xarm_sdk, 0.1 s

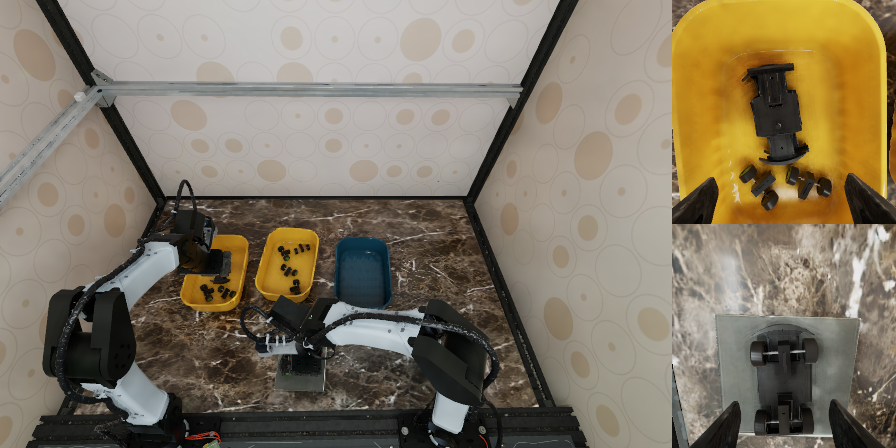R 149 25 49, 1 24 -97, 100 0 1, 63. L 389 284 88, 39 -2 -92, -3 -100 1, 90. Camera -116 -44 866, 65 -2 -76, -2 -100 2
right.set_servo_cartesian([148.7, 24.5, 49.4, 179.5, -13.7, 90.1])
right.set_gripper_position(578)
left.set_servo_cartesian([389.2, 283.8, 88.1, 179.5, -22.9, -1.4])
left.set_gripper_position(821)

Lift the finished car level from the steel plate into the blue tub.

right.set_servo_cartesian([148.8, 26.3, 26.3, 179.6, -14.2, 90.1])
right.set_gripper_position(585)
left.set_servo_cartesian([444.8, 289.0, 71.5, 179.2, -17.6, 3.4])
left.set_gripper_position(753)
